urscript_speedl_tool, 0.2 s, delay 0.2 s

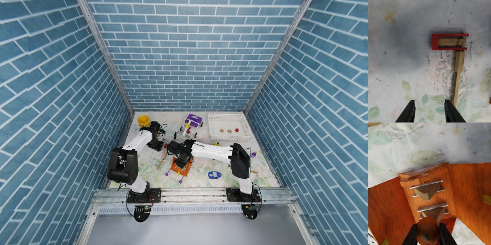R -6 783 314, -12 99 8, 64 2 77, 29. L -181 784 424, 6 99 13, 91 0 -42, 38. Camera 864, 1 76 65, 100 -1 0

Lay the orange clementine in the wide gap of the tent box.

speedl(in_tool([0.001, 0.002, 0.003, 0.00, 0.00, 0.00]), a=5) # right
rq_move(194) # right
speedl(in_tool([0.000, 0.000, 0.000, 0.00, 0.00, 0.00]), a=5) # left
rq_move(149) # left
